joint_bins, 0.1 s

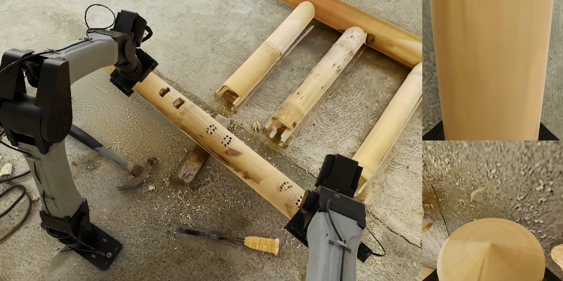R joints 7 86 56 -46 6 107, 301 -212 71, 25 -8 -97, -95 18 -26, 73. L joints 16 113 79 -36 -6 -64, 418 367 43, 30 19 -94, 95 -18 26, 73. Camera 42 -105 789, 38 23 -90, 52 -85 0

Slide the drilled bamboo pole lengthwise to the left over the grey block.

129 130 130 129 128 129 88 130 130 130 128 129 129 88
